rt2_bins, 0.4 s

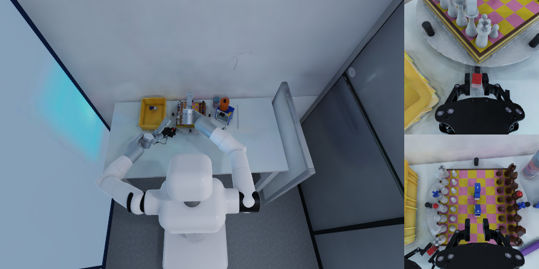R 628 37 152, 63 0 -78, -1 -100 -1, 21. L 562 159 35, 64 -51 -58, -62 -78 0, 20. Camera -175 -29 1339, 47 -1 -88, 0 -100 1

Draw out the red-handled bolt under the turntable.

0 86 126 109 129 106 156 177 128 128 128 128 128 128 222
